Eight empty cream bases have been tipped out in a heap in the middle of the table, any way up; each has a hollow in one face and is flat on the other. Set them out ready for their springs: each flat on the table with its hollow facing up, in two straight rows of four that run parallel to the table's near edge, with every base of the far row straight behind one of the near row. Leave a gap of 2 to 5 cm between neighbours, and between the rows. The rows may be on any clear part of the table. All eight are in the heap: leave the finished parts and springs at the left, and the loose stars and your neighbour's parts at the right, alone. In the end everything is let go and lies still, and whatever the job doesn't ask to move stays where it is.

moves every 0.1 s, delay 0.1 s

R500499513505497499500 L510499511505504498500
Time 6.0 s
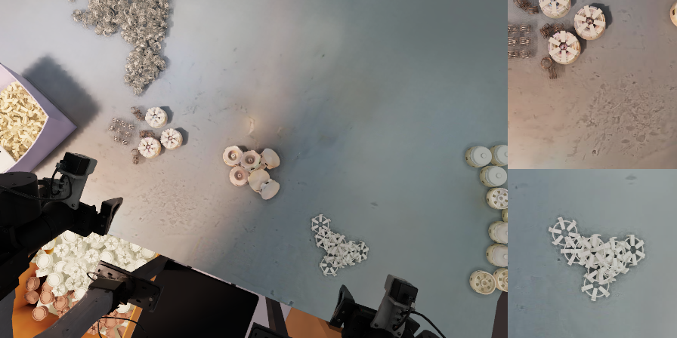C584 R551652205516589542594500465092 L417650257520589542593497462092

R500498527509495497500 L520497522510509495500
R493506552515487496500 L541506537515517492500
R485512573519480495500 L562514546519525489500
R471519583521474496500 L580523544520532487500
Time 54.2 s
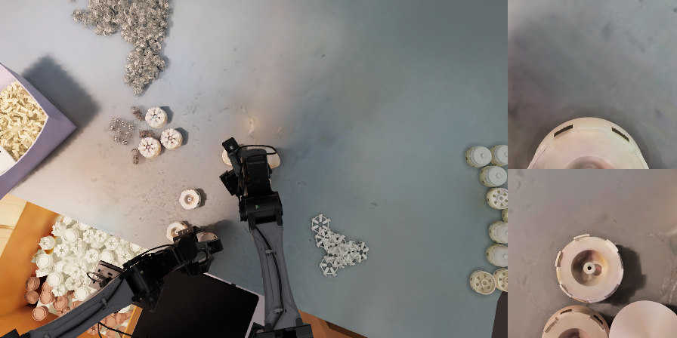C584 R484703278474584547587499550080 L462719218550586510528495404082

R481540533501501500500 L488452495499501499500
R481549528 L493459498500501497500
R485539522499500500500 L495478498500501499500
R489525519 L498487499500500499500
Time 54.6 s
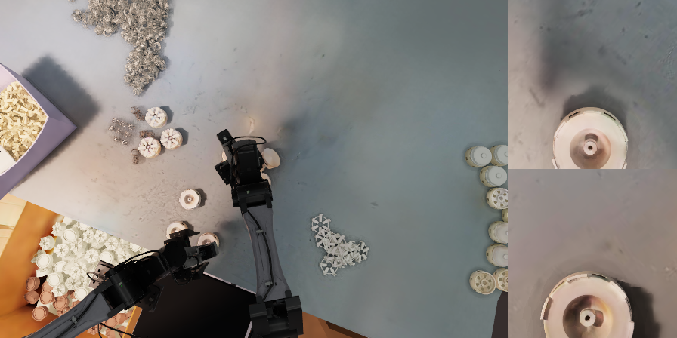C584 R480715285475585547587498550080 L461705218553584512527496404082

R492510515 L499493499
R494503512 L499495498500501499500
R496507506500500500500 L499499499499500500500
R497513501498499500500 L500503500499499501500
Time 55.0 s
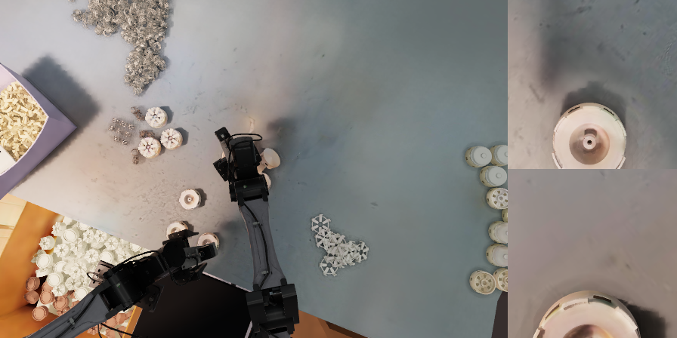C584 R478719288475585547586498550080 L461705218552584511527496404082

R497514501 L500503500
R498514500 L500502500
R498513500
R498513501 L500498502
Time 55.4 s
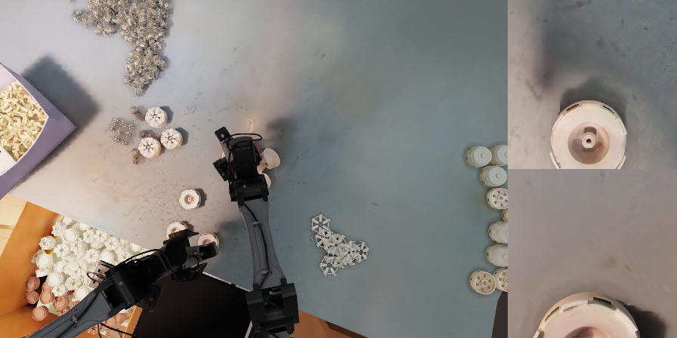C584 R478719288475585547586498550080 L461706218551585511527496404082

R498513501 L500498502
R498513501 L500498501
R498513501 L500498501
R498512501 L500498501
R498510501 L500498502
R498503501 L500498501
R498498502 L500498501
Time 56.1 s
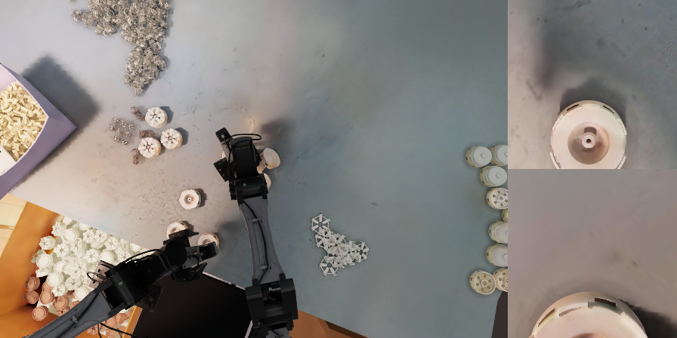C584 R478723287475586545586498550080 L461706218551585511527496404082

R498498502
R498498502 L500498502
R498498502 L500498502
R498498502 L500498501
R498499501
hold
L500498501
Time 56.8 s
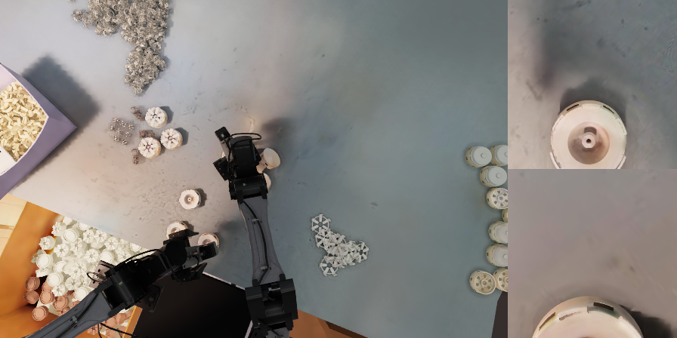C584 R478722288475585546586498550080 L461706218551585511527496404082

hold
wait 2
R500501499500500500472
R500501500500500500472
R500500500500500500485
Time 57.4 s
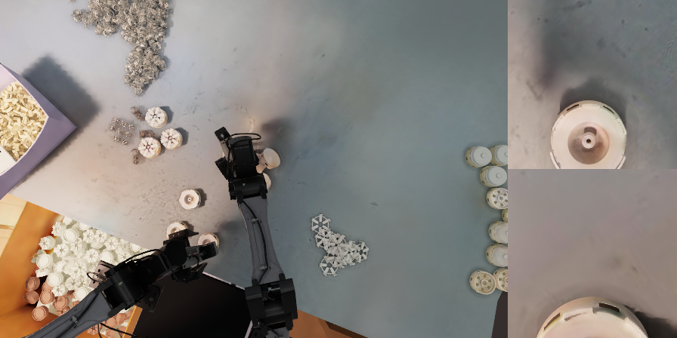C584 R478722288475585546586498550064 L461706218551585511528495404082

R500500500500500500491
R500500500500500500491
R500500500500500500491
R501481495
R503462491498500500490
R508444489500501501490 L501499501500502500500
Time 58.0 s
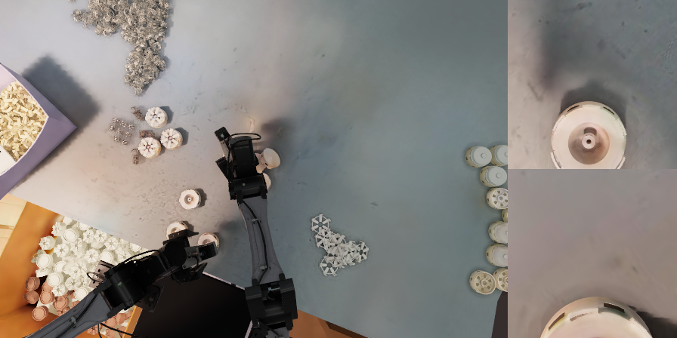C584 R478722288475586545586498550062 L461706218552585511528495404082

R513427490503501501490 L501498501500503501500
R525428479507501502490 L506494509500505501507
R534431471510501503490 L511489518499507502507
R548446452508503503490 L519482539498507501506
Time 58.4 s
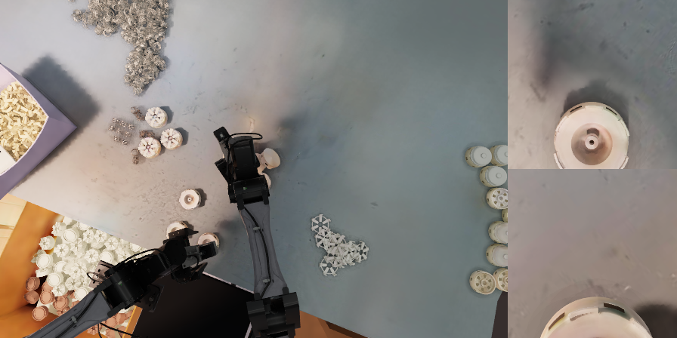C584 R480711283475586545586498550062 L461705219551585511527496404087

R554458445508504503490 L524477554498507500500
R551470437507504503490 L524478566498507500500
R545475433507503503490 L522481570499507499500
R538481429507503503490 L518488571500506498500
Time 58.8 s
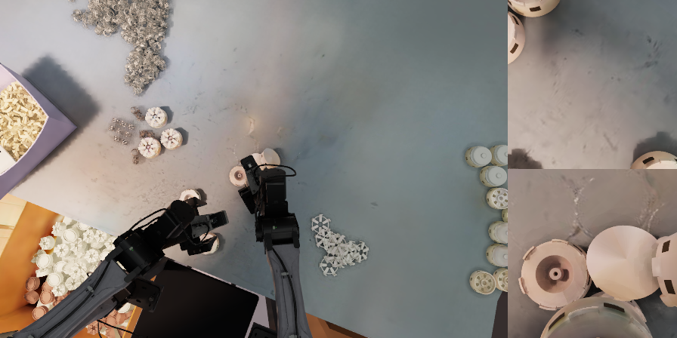C584 R497704262479586546590499543062 L469698241552585513528497404091

R535486427507503503490 L515493570501504497500
R529492433508502502490 L518505556502504496500
R525496440508502502490 L523513545503504495500
R517500461510501501490 L519522517500505497500
